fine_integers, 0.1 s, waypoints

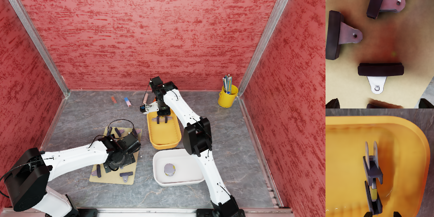R 486 -63 102, 26 3 -96, 95 14 27, 17. L 222 133 69, 28 13 -95, 40 -92 -1, 79. Camera -128 -62 888, 63 0 -77, 0 -100 0
48647,-6324,10169,19274,22303,2977,1727,22157,13261,6863,-29754,-6204,-4592,7863

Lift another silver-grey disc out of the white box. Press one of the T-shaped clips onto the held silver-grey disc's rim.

44410,-6930,13342,21682,20371,3877,5758,22151,13258,6858,-29834,-6155,-4504,7884
